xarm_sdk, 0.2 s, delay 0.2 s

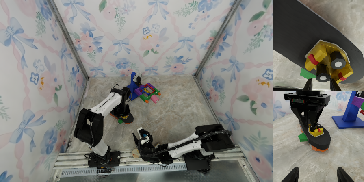R 118 88 128, 85 46 -26, 48 -88 0, 56. L 246 191 108, -5 1 -100, 16 -99 -1, 25. Camera -123 113 859, 62 -3 -78, -5 -100 1
right.set_servo_cartesian([118.2, 87.7, 127.6, 179.1, -75.2, 29.7])
right.set_gripper_position(505)
left.set_servo_cartesian([245.6, 190.7, 108.5, -179.1, 3.1, 9.0])
left.set_gripper_position(229)

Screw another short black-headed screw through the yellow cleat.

right.set_servo_cartesian([118.4, 87.7, 127.5, 179.1, -75.2, 29.6])
right.set_gripper_position(513)
left.set_servo_cartesian([253.8, 191.7, 112.5, -179.3, 1.3, 64.5])
left.set_gripper_position(223)
